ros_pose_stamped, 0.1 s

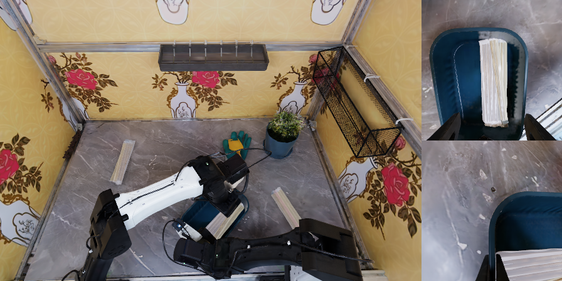R 142 11 57, 56 35 -75, 69 -70 18, 5. L 227 -92 146, 13 -19 -97, -70 -72 5, 70. Camera -114 -39 882, 64 -2 -77, -3 -100 0
right_pose: {position: {x: 0.1422, y: 0.0109, z: 0.0573}, orientation: {x: -0.854, y: -0.383, z: -0.347, w: 0.049}}
right_gripper: {position: 0.0054}
left_pose: {position: {x: 0.2267, y: -0.0919, z: 0.1456}, orientation: {x: 0.921, y: -0.372, z: 0.095, w: 0.064}}
left_gripper: {position: 0.0696}

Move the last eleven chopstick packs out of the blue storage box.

right_pose: {position: {x: 0.1415, y: 0.0093, z: 0.0559}, orientation: {x: -0.857, y: -0.386, z: -0.338, w: 0.044}}
right_gripper: {position: 0.0002}
left_pose: {position: {x: 0.2251, y: -0.0884, z: 0.1076}, orientation: {x: 0.924, y: -0.367, z: 0.093, w: 0.058}}
left_gripper: {position: 0.0863}
